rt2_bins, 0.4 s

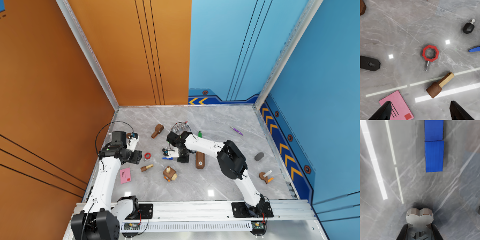R 271 41 21, 1 1 -100, 100 -9 1, 27. L 246 309 141, 39 -9 -92, -25 -97 -1, 68. Camera -113 53 892, 63 0 -78, -1 -100 -2

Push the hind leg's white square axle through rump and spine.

0 127 127 127 128 128 128 255 129 128 128 129 129 128 68
